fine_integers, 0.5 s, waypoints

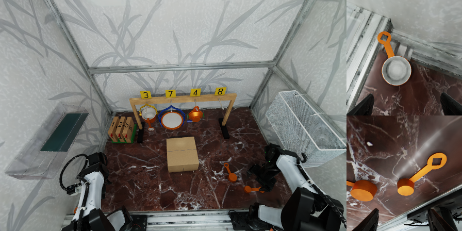R 150 -344 74, -15 20 -97, -79 -61 -1, 65. L 137 473 88, -12 52 -84, 93 36 9, 90. Camera -54 50 869, 65 1 -76, -2 -100 -3
15024,-34392,7428,-26986,13192,3379,6473,13742,47286,8824,-14855,-22267,-5332,8975

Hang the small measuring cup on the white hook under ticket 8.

15010,-34387,7431,-26985,13193,3388,6590,12361,47720,7379,-14726,-22143,-4274,9052
